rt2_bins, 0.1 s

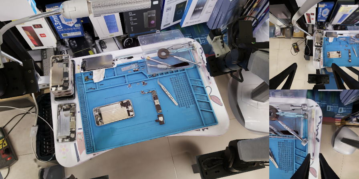R 319 -280 62, 35 3 -93, 7 -100 -1, 24. L 271 292 309, 47 -1 -88, 0 -100 2, 92. Camera 8 65 780, 36 -7 -93, -20 -98 0

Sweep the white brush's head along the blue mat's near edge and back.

0 130 128 122 128 128 128 198 128 128 128 128 128 128 0
